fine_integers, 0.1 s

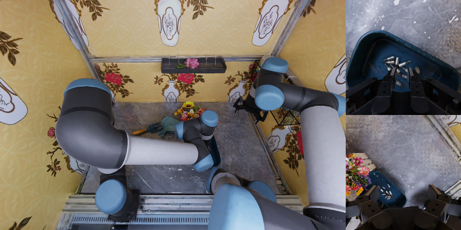R 329 -310 317, -1 -1 -100, -67 -74 1, 85. L 273 -111 106, 0 0 -100, 85 52 1, 20. Camera -120 36 880, 64 2 -77, 1 -100 -2
32896,-31049,31746,29221,-11211,-65,8493,27309,-11142,10625,15389,27360,69,2014

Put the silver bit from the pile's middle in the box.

32896,-31049,31747,29221,-11211,-65,8490,28196,-9827,10473,15381,27352,66,2011
